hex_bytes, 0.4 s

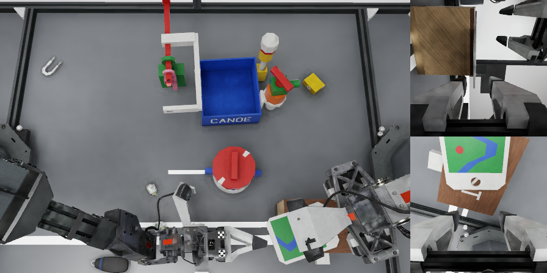R 241 673 56, 10 100 1, -31 2 95, 51. L 93 724 9, 100 1 4, 1 -100 2, 27. Camera 821, -1 96 29, 100 1 0

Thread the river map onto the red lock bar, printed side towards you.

80080080080080080030D7F37FF801800800800937
